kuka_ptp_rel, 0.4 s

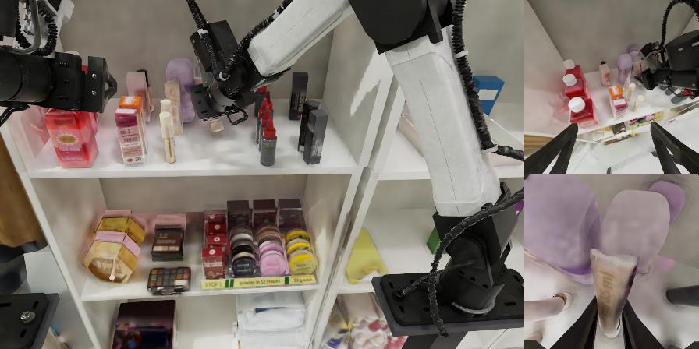R joints 41 126 80 6 19 10, 462 18 50, 75 22 -62, 34 -94 8, 29. L joints -33 41 28 -15 -16 -8, 262 198 191, 87 -22 -44, -25 -97 0, 94. Camera -257 2 420, 79 -12 -61, -10 -99 5

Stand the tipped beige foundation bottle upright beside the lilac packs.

R: PTP_REL {A1 1.47, A2 -2.02, A3 -5.07, A4 6.90, A5 3.99, A6 1.70}
R: GRIP(24.1)
